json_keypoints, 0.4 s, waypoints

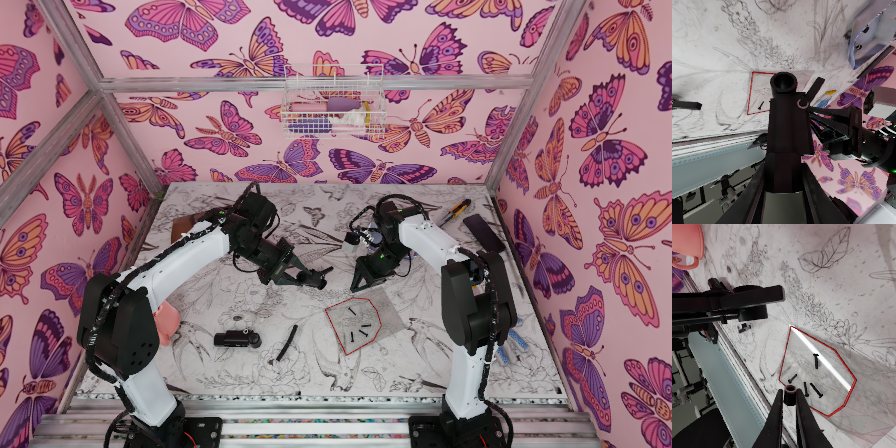R 304 -98 104, -23 57 -79, 48 -64 -60, 10. L 297 30 169, -12 -71 -70, 63 -60 49, 30. Camera -116 -51 884, 62 0 -78, 0 -100 -1
{"right": {"points": [330.8, -166.6, 198.7, 296.4, -88.8, 112.8, 310.8, -107.9, 94.9]}, "left": {"points": [311.2, 114.7, 252.4, 312.4, 15.0, 181.2, 280.8, 44.7, 156.5]}}

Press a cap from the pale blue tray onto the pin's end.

{"right": {"points": [321.5, -144.8, 215.1, 287.4, -60.1, 136.6, 297.7, -70.7, 123.2]}, "left": {"points": [311.9, 113.8, 254.5, 303.9, 22.3, 176.6, 291.4, 34.2, 166.5]}}
